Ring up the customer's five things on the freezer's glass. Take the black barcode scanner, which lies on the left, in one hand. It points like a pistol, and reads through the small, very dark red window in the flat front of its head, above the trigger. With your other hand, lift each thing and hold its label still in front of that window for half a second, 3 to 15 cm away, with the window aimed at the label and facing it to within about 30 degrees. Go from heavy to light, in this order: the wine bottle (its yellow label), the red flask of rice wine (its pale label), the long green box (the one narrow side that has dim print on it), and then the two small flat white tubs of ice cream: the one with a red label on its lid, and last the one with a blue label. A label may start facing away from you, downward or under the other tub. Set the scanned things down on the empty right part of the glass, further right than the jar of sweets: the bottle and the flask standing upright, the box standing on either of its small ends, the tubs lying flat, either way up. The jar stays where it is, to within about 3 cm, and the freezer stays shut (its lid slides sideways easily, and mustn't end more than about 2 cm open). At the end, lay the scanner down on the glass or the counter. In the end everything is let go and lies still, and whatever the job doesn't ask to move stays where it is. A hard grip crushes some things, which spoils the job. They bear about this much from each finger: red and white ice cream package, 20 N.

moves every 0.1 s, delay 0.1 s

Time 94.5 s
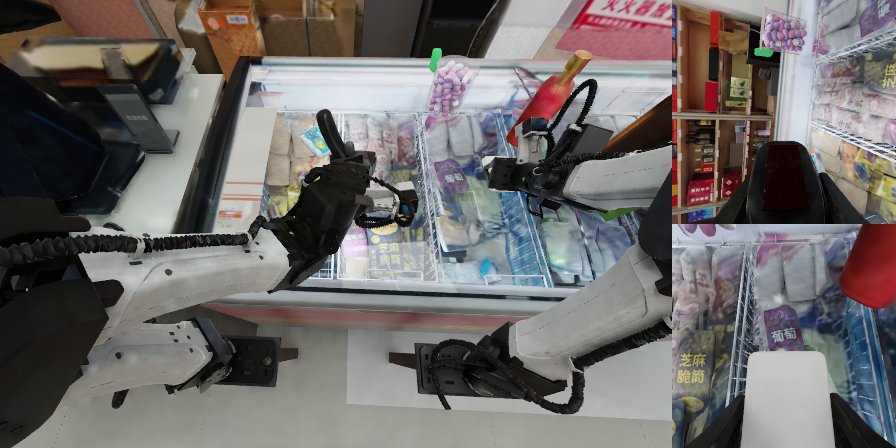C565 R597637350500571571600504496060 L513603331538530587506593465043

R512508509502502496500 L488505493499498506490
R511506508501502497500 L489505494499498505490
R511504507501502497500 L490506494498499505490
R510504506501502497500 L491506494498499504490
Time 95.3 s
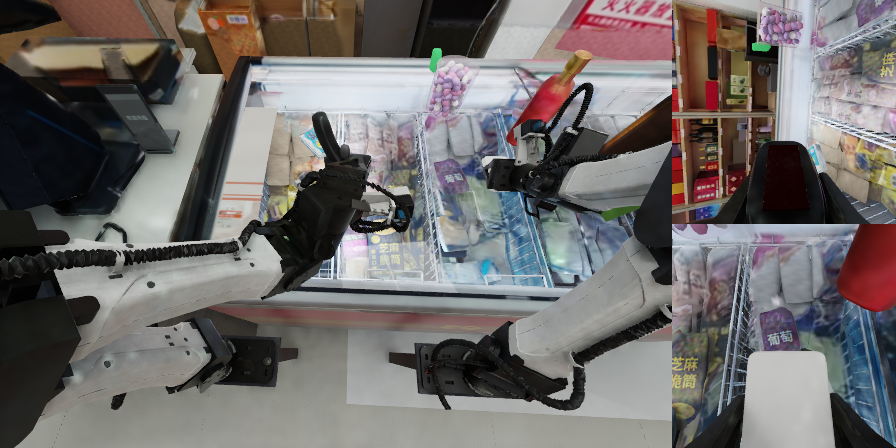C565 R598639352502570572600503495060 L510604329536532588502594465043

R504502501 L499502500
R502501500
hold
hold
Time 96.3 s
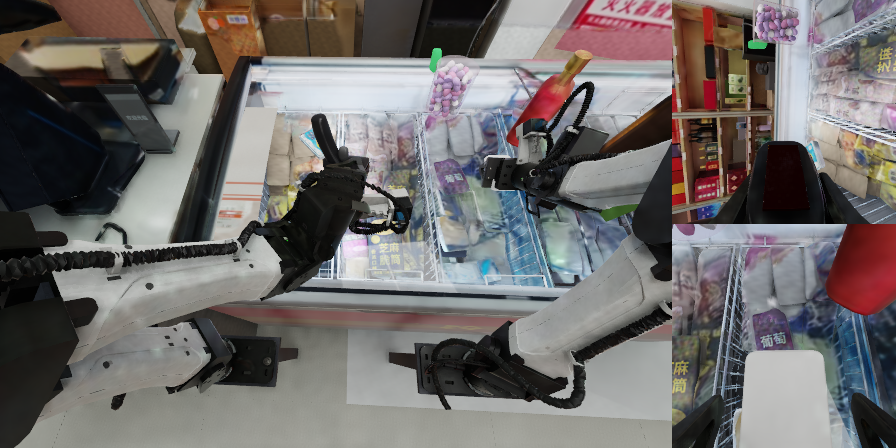C565 R600639352504569572600500494093 L510604329535533588501594465043

R498501500
R498501500
R498497499 L499499499
R498493499 L498498498501500502490
R498482497 L494495496503499505490
R498470495 L491493493505499509490
R494465494 L488491491506499512490
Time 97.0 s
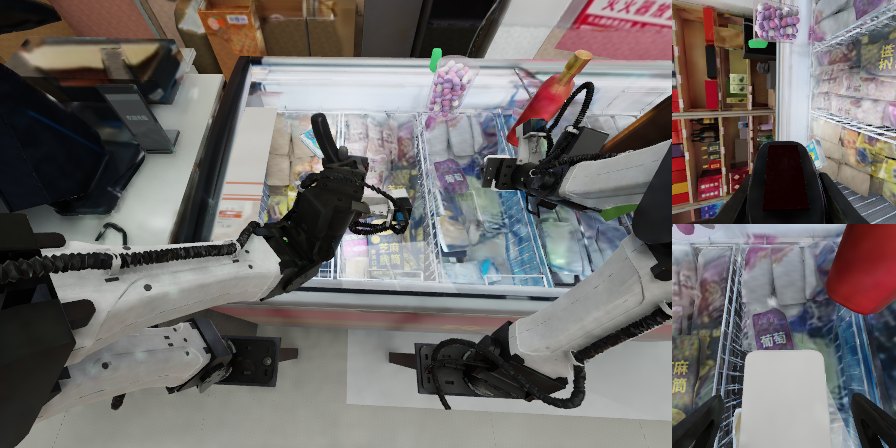C565 R600639352504570571600501494093 L509604329534532588499594466043

R490461496501498500500 L486491490507499514490
R476467498502495500500 L485493490506498515490
R463476499502493500500 L485494490506498516490
R450484499502490501500 L486496491505498515490
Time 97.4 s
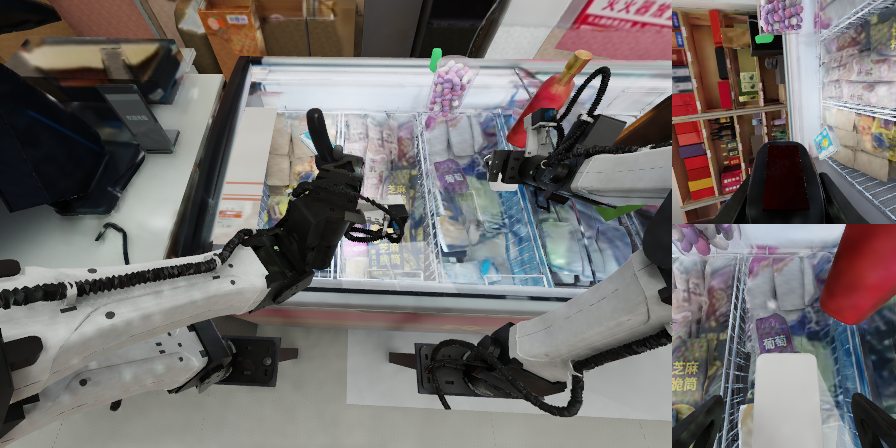C565 R599631352504569573600500495093 L506600326530529591489596474043

R445490497502489501500 L486497492505498514490
R447493495502490501500 L487498493504498513490
R450491497504491501500 L488498493504498512490
R451487500506491500500 L489498493504498511490
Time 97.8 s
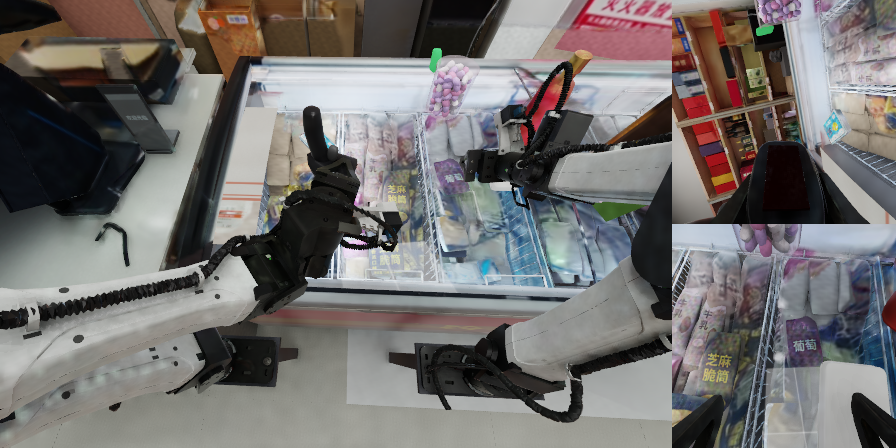C565 R580631352493569572600501509093 L502597324525526593477595480043

R452485502508492500500 L489498493504499511490
R467485502507495500500 L491499495503499509490
R467485502508495500500 L491498495503499509490
R465485502508494500500 L492498494503499509490
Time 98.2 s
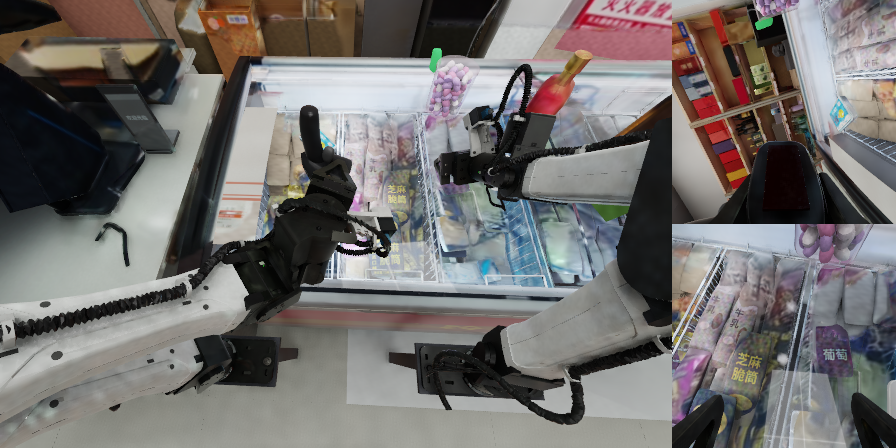C565 R569631353486567573598502517093 L500596322523524594470594484043

R455487502508492501500 L491498493503499510490
R464488501507494501500 L492499495502499508490
R466489501507494501500 L491499495502498509490
R465492500506494501500 L491500494503498510490
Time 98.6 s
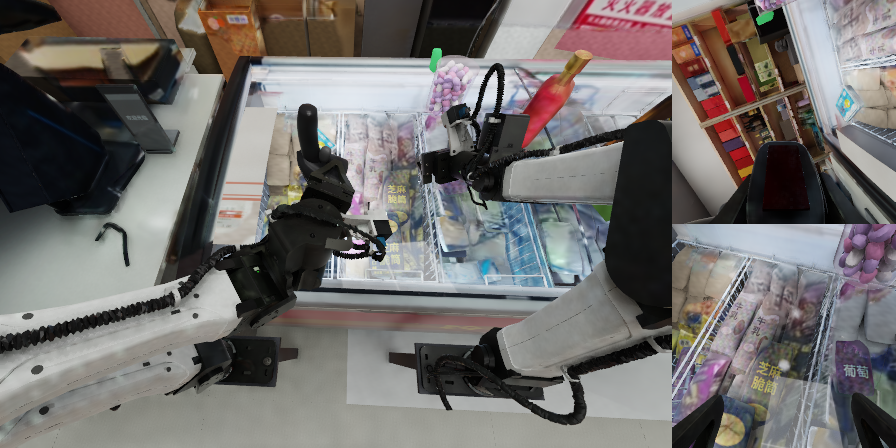C565 R557630355480564574597501526093 L498594321521521595465593487043

R455495500506492502500 L490500493503499511490
R464497499504494502500 L492501495502499509490
R466501498503494502500 L492498495503499508490
R465504498503494502500 L493498495503499509490
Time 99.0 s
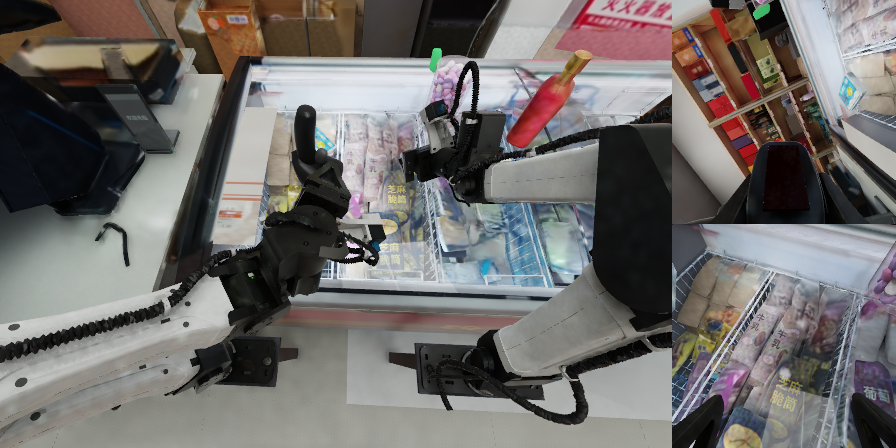C565 R545627357473559576594500534093 L496593319519519596458590490043

R456505499503492502500 L492498493503499509490
R464503499503493502500 L493498495502499507490
R465500501504494502500 L494499497502499506490
R464496505505494503500 L495501498501499505490
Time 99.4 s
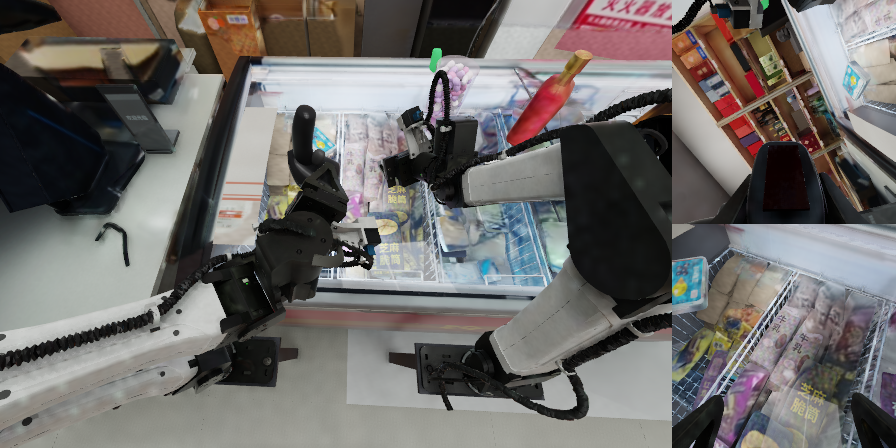C565 R534631356466559573591501542093 L495591318517517597452588493043

R455495506506492503500 L496502497501499505490
R463493506505493503500 L497501497501500504490
R463491507506494503500 L498500498
R463491507506494503500 L498501499
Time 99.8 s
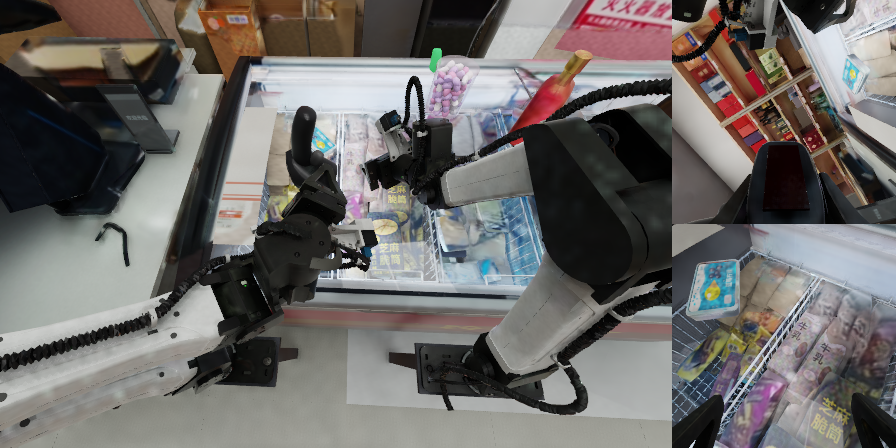C565 R523632356459557571587502549093 L494591317516516597448585494043

R457493507506493503500 L499501499
R462494505505493503500
R469494505504495503500
R475493505504496503500
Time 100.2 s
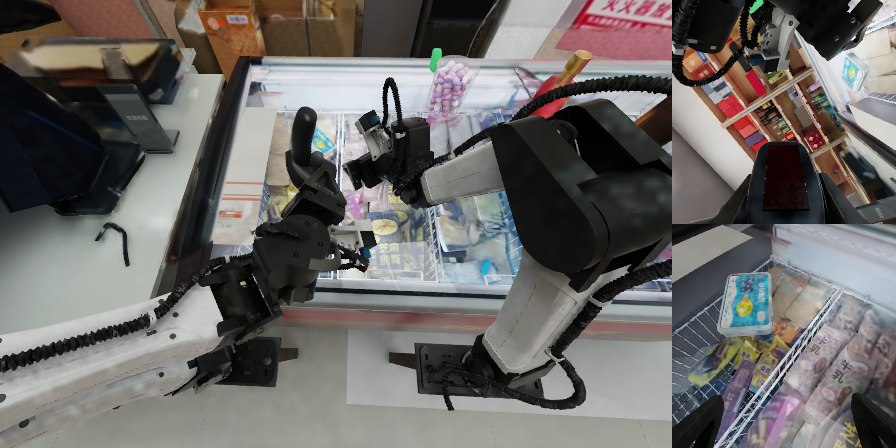C565 R512633358453555569583502556093 L493592317516517597447585494043

R477492504504497503500
R478493502504497502500
R481493502504498502500
R483493503503498502500
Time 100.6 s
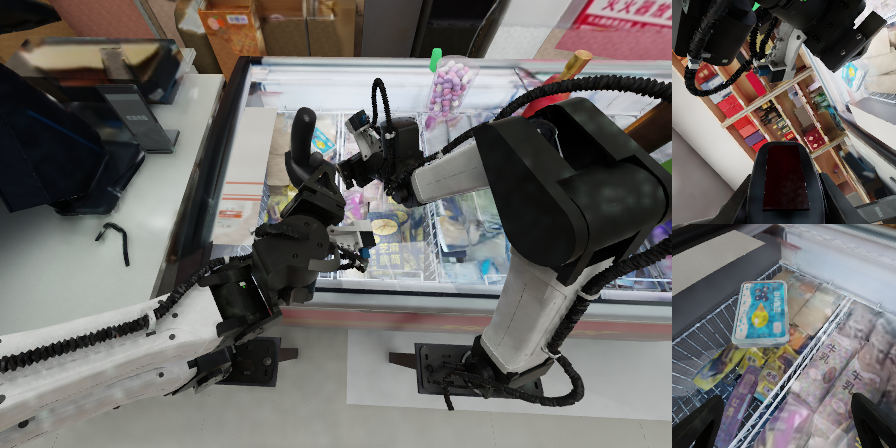C565 R507633358450553568581502559093 L493592317516516597447585494043

R485493503503498502500
R485493503503498502500
R485495502503498502500
R485495501503498502500
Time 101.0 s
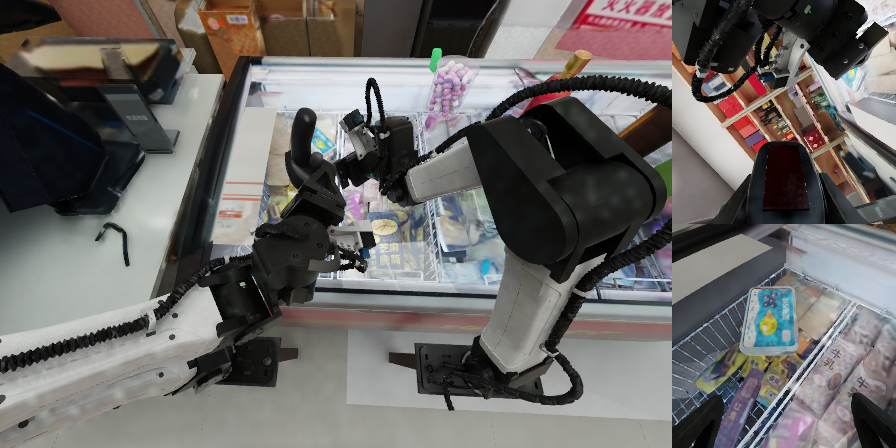C565 R504633359448553567580502560093 L493592317516517597447585494043

R488494501503499502500
R490493502503500502500
R492492503503500502500
R493493502
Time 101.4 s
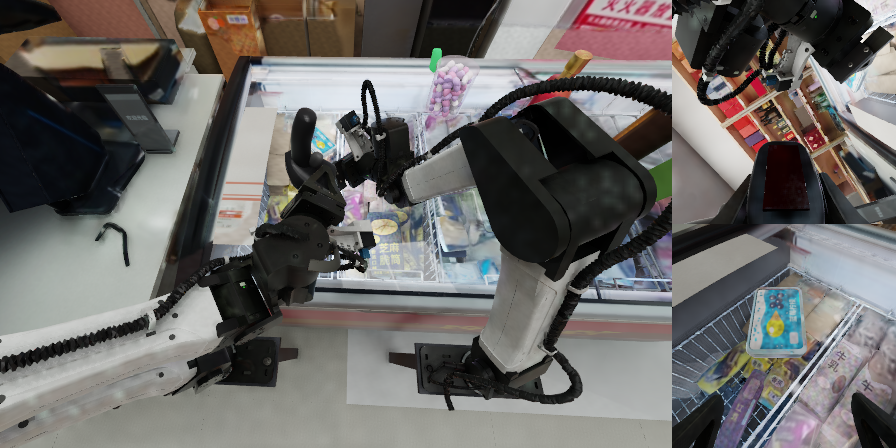C565 R502633359447552567579502561093 L493592317516517597447585494043

R493493502
R493493502
R494494501
R496496501
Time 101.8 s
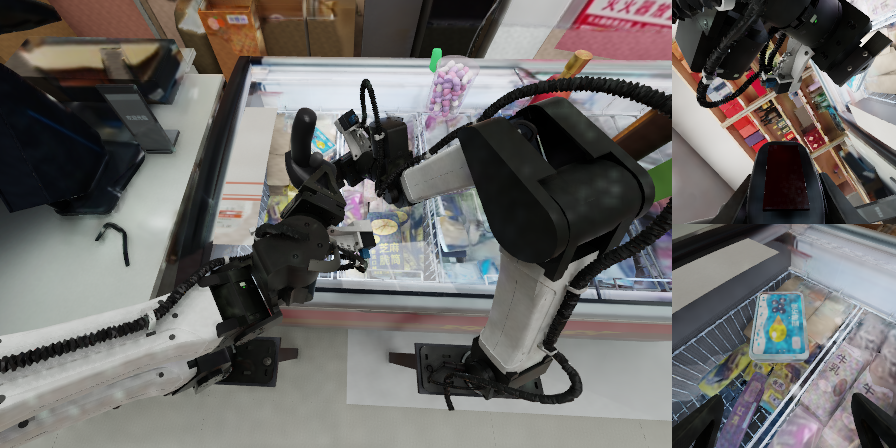C565 R501632359447551567579502561093 L493592317516517597447585494043

R499498501
hold
hold
hold
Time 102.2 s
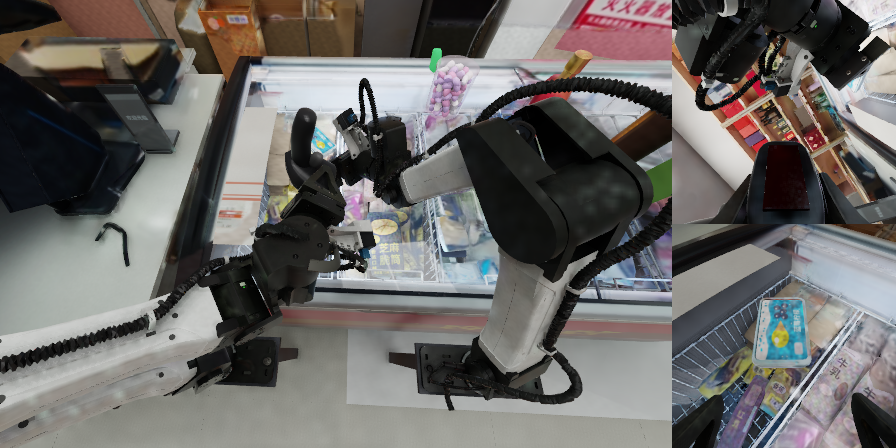C565 R500631359446550568579501561093 L493592317516516597447585494043

R500501502499501499500
R500502504499502498500
R493507511498503498500
R486515514497503498500
R480523519496502497495
R479528520495503497495
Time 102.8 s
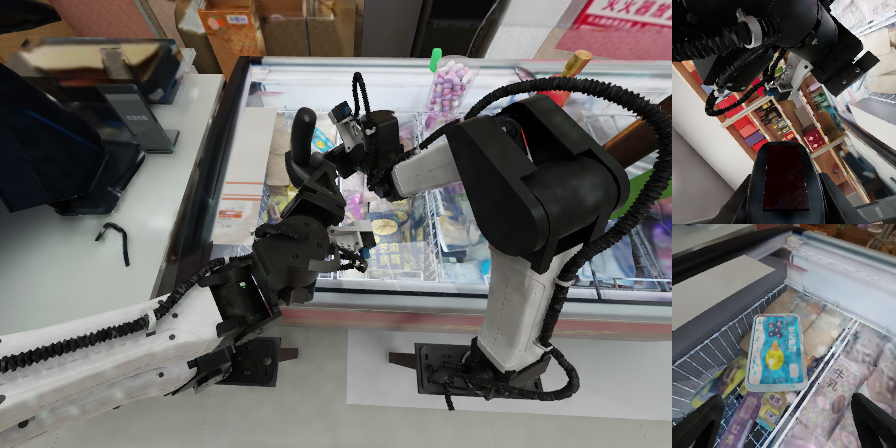C565 R497631365448547571580500559092 L493592317516516597447585494043

R484526516495502498495
R489524510495501498495
R494520504495500498495
R496516502496500499495
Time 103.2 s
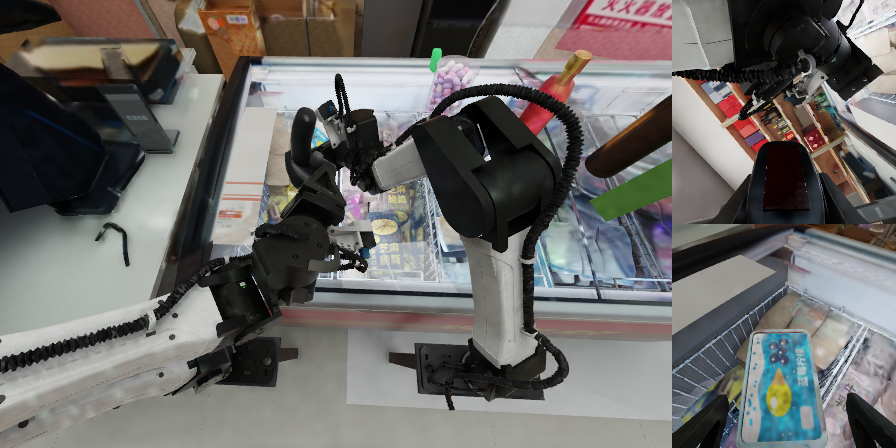C565 R490636372448547572581500559085 L493592317516516597447585494043

R498513499496499498495
R500511496496499498495
R501510495496499498495
R501510495496499498495
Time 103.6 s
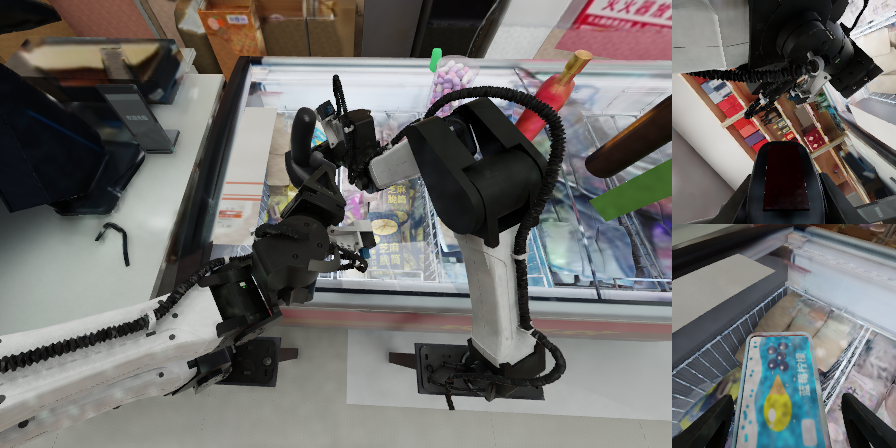C565 R489637373448547572581500559078 L493592317516516597447585494043

R501510495496499498495
R501510495496500498495
R501509495496500498495
R501508496496499498495
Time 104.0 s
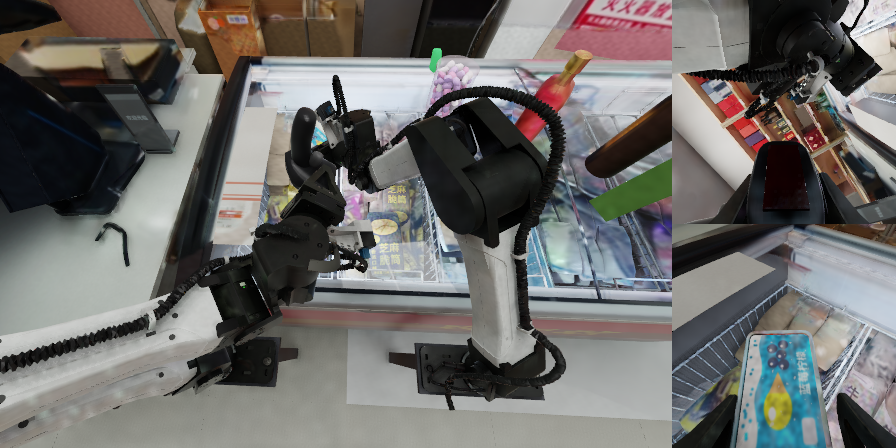C565 R489638373448548571581500559071 L493592317516516597447585494043

R501506497497500499495
R500503498499500500495
R500503499499500500495
R501502499499500500495
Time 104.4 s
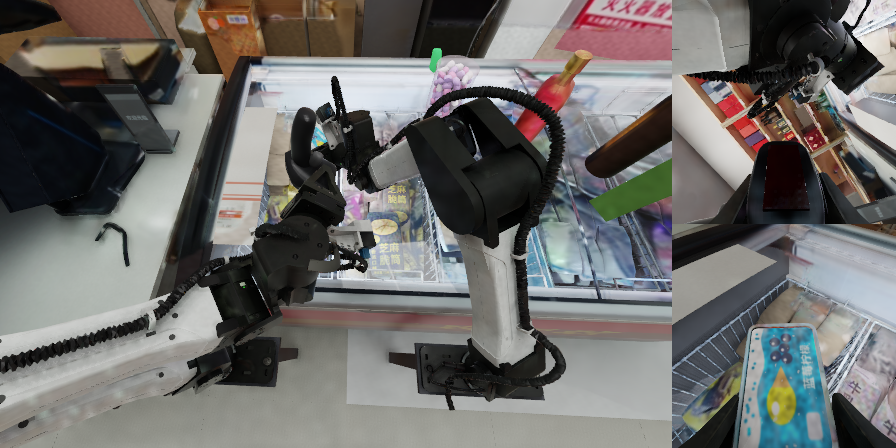C565 R489639372449550570581501559064 L493592317516516597447585494043

R501502499499500500495
R502502500500500499495
R502502500
R502502500
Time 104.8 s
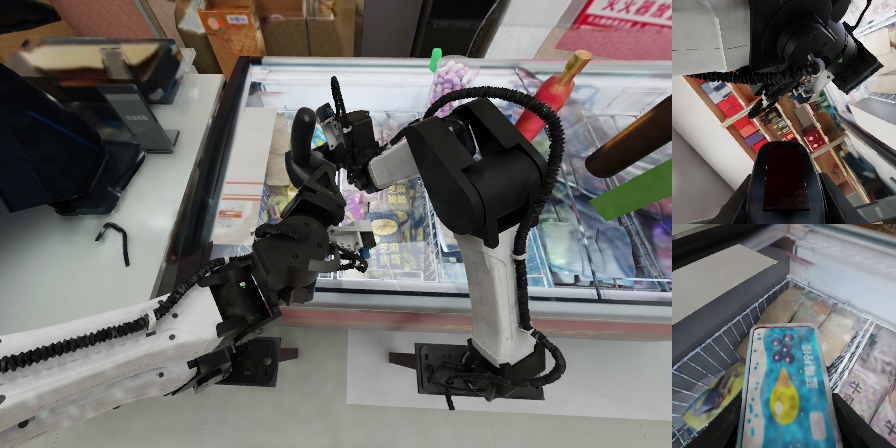C565 R489639372449550570581501559060 L493592317516516597447585494043

R501502500499500500507
R501502500
R502500500
R502498499
R504491496498498498500
R507484492496496496500
R515474483493491492500
R522464474490487488500
R528456466490483486500
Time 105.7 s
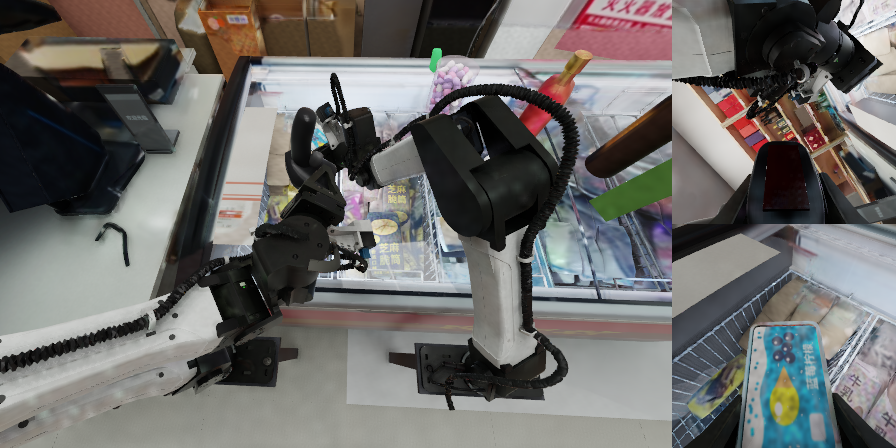C565 R491638370449556565579501561060 L493592317516516597447585494043

R528450461491481486500
R525452458493481488500
R522458456493481489500
R519464460495483491500
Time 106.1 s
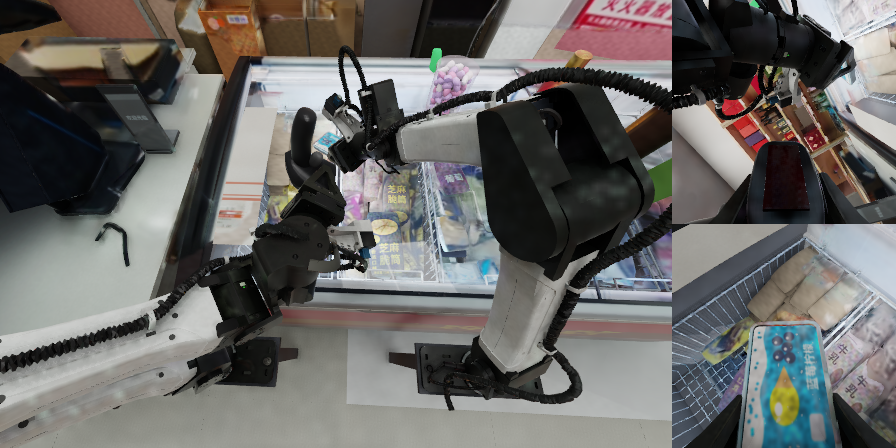C565 R501629360451571550570498571060 L493592317516516597447585494043

R519466460495484492500
R520464460496485492500
R521462460496485493500
R521461459496486493500
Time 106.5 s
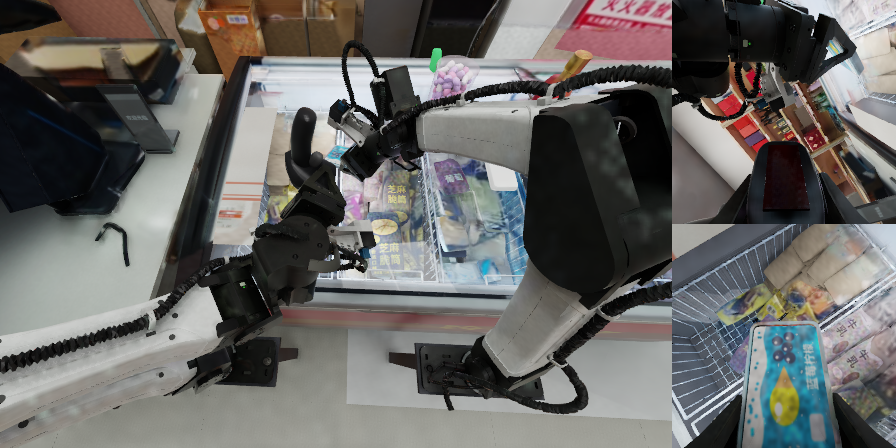C565 R508625348455581536560498580060 L493592317516516597447585494043

R521463457496486493500
R521464457496486493500
R521465456495487492500
R522467455495488491500
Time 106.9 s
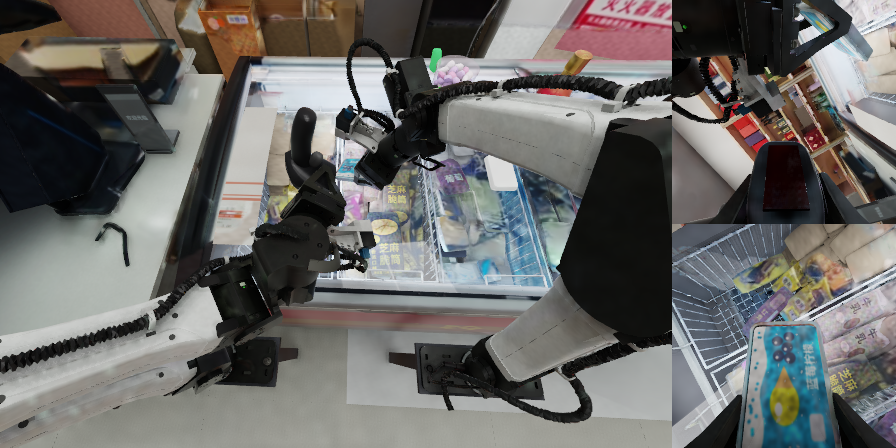C565 R514620337459588524551500586060 L493592317516516597447585494043

R522469456495489490500
R523471454495489489500
R522472456495490489500
R520474458495491489500
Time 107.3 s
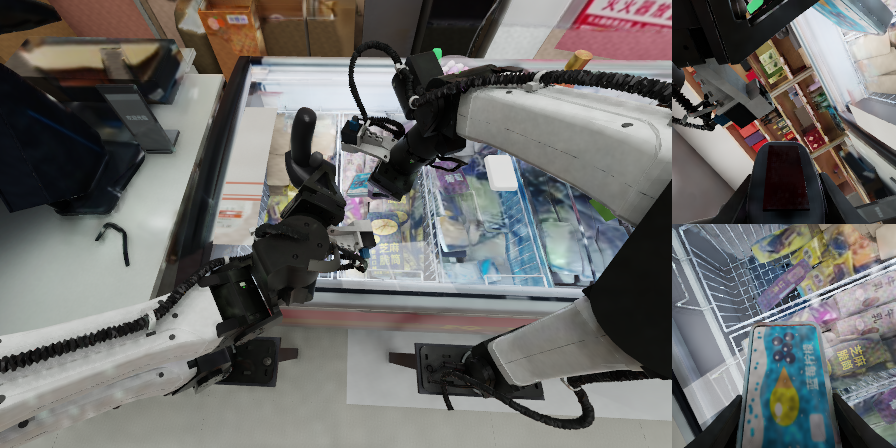C565 R520616325467594512542503591060 L493592317516516597447585494043

R515476467497492492500
R511478470498493493500
R508479473498493495500
R507479475499494496500
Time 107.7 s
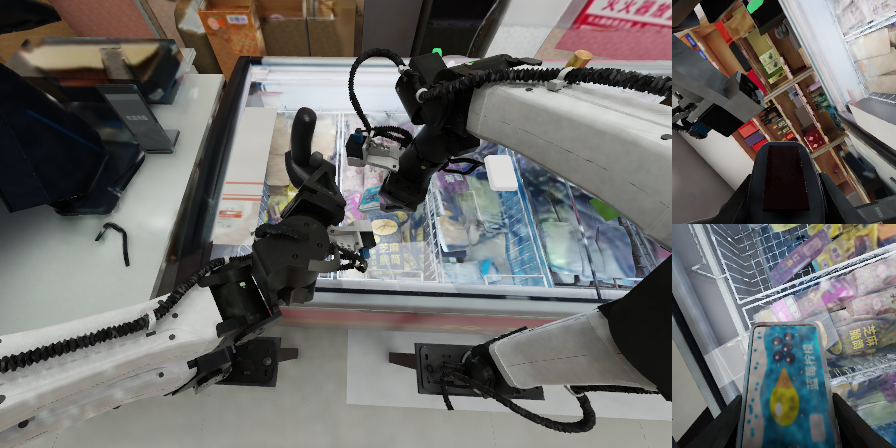C565 R524613316475597504538506593060 L493592317516516597447585494043

R506479478500494497500
R505479480501495497500
R505480482501495498500
R504481484501496499500
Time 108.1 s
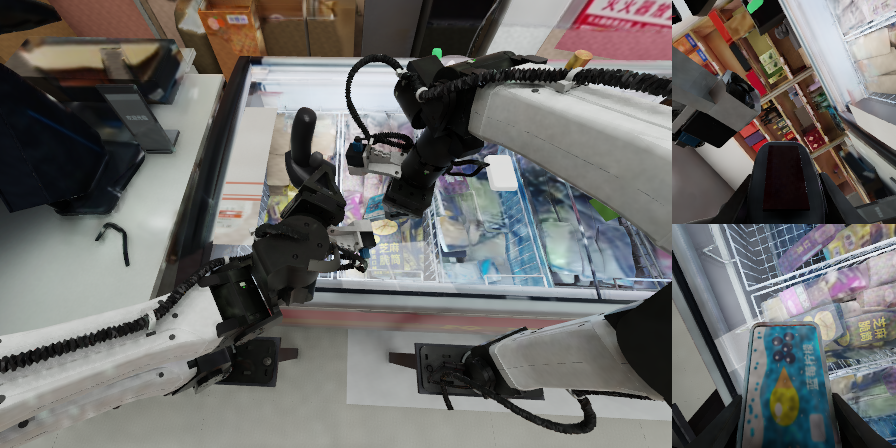C565 R525612312479598500534507594060 L493592317516516597447585494043

R504481484501496499500
R503481484501496499500
R502481485502496499500
R502481487502497500500
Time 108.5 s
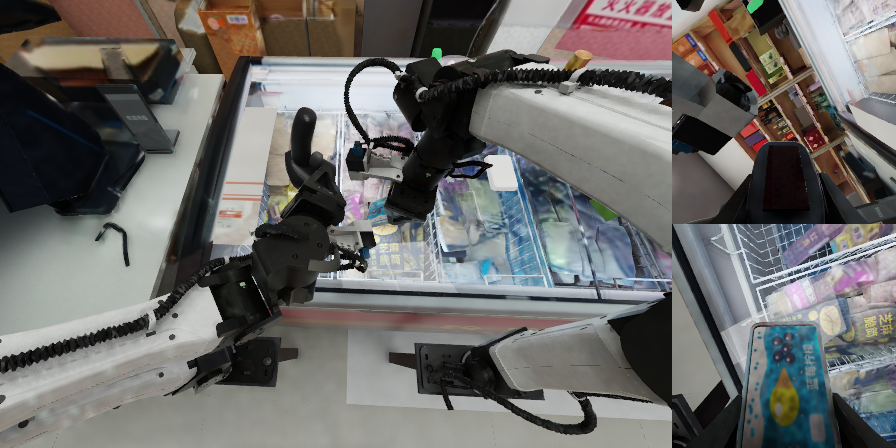C565 R526611309481598498533509594060 L493592317516516597447585494043

R502482490503497501500
R502483491503498501500
R501483492503498501500
R501484492503498501500
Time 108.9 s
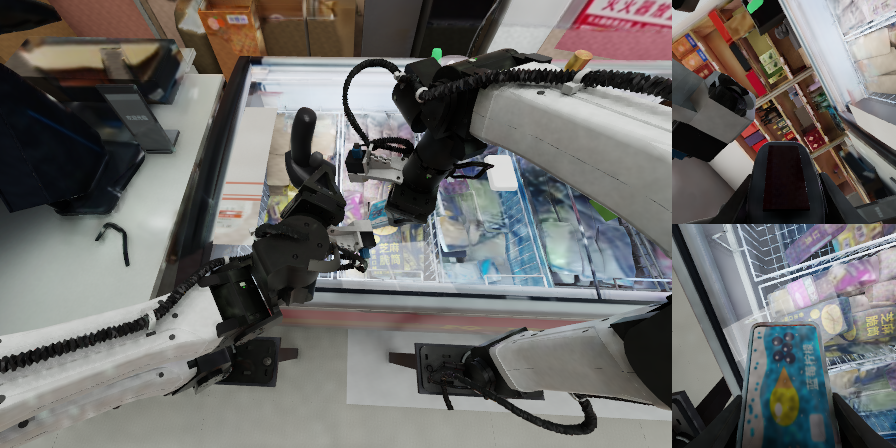C565 R526611308482598497532508594060 L493592317516516597447585494043

R501486493502498501500
R500491496
R500497498
hold
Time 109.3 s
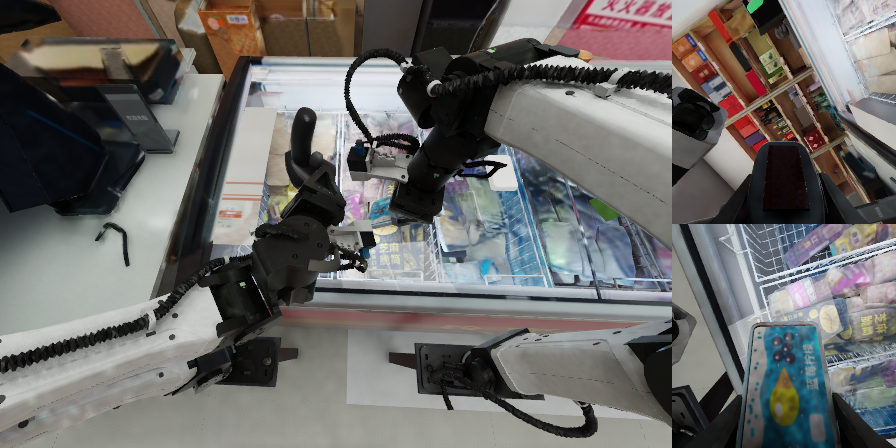C565 R527606307481598500531506595060 L493592317516516597447585494043

hold
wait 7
R503502501501501501500 L500503500498500500490
R506503502 L499506500497500500490
R518507504504505504500 L498516501491500501490
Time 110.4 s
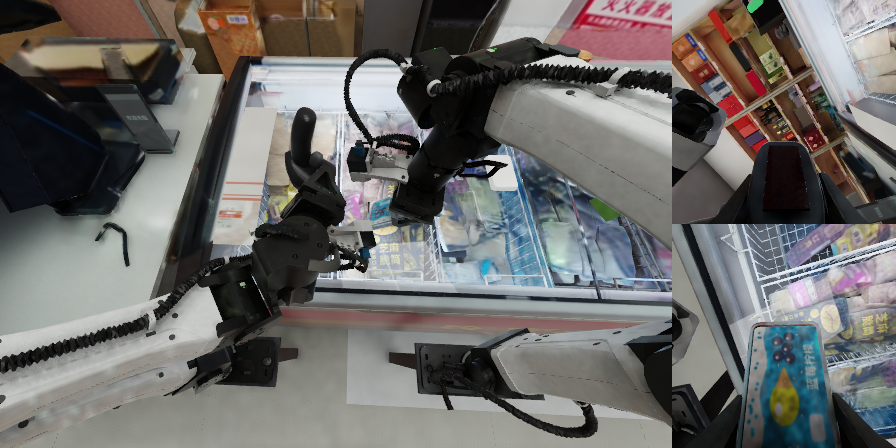C565 R527606307481598499530506595060 L493592317516516597448585494043

R530511505506507507500 L497526501485500503490
R539513507509510510500 L497530501481501504490
R538512511512510512500 L498526501480501503490
R534511514513509513500 L499522501481502503490
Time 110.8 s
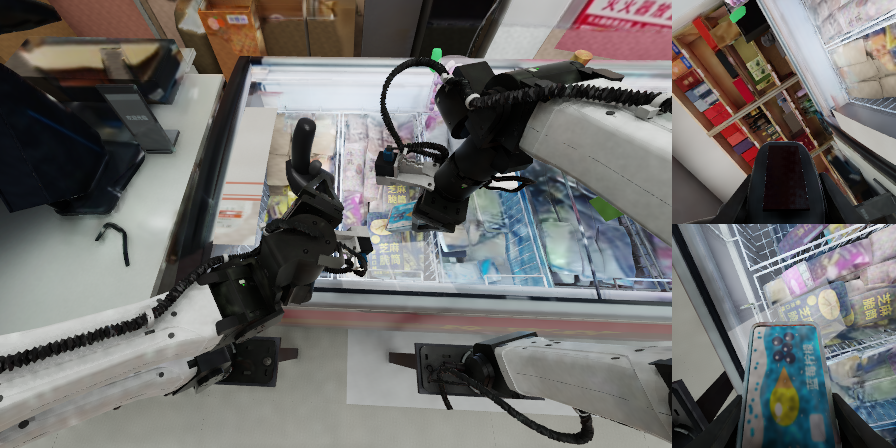C565 R538610305478598503539506592060 L492598317515527595446583485043

R533512515514508514500 L500521500481502503490
R533512516515507514500 L499522499481502503490
R534511515515506514500 L499521499480501503490
R534510516516506514500 L499521499480501504490
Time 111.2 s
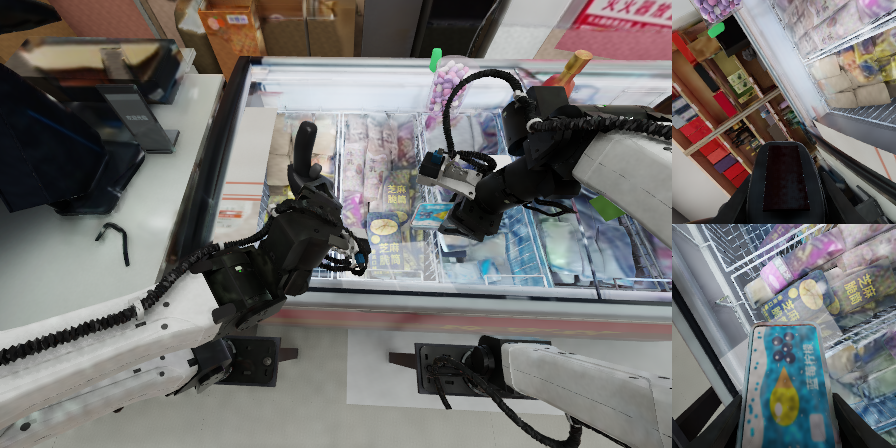C565 R552614306470594515551503586060 L492603317516541590446580473043

R534509516517505514500 L499522498480501504490
R534510515517505514500 L498522497479501504490
R521506513514502510500 L498518497484501504490
R521509513513502511500 L498516497483501504490
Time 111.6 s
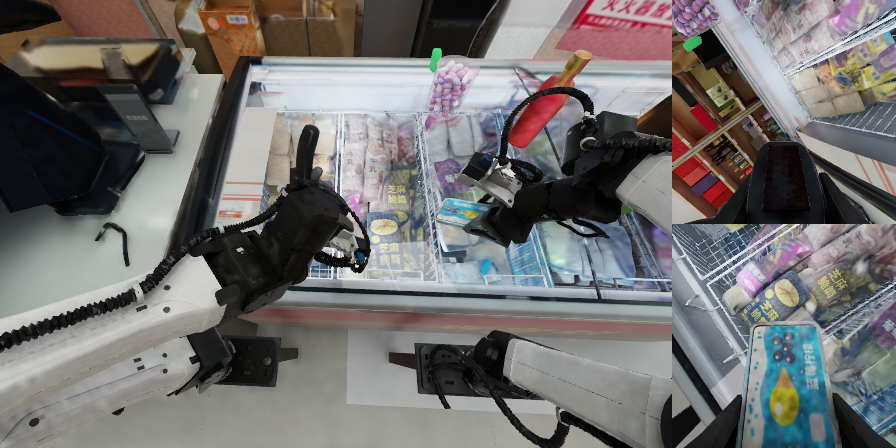C565 R565617308463588530561498579060 L492607317515554583444574462043

R524512513513503512500 L498516497483501503490
R534517511513506514500 L498516497481501503490
R525513509511504510500 L498513497485501503490
R523512510513503510500 L498514495484501503490
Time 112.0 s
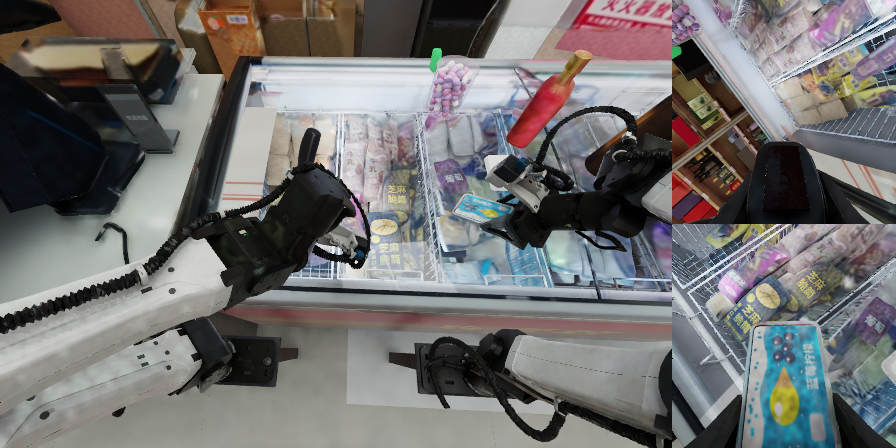C565 R575620310459582540567497574060 L492610318515564575443568453043

R525511511514504511500 L497515495482501504490
R534515510515506513500 L496515496480500504490
R525511509512505510500 L497512496484500503490
R525508511514504509500 L496513493483501503490
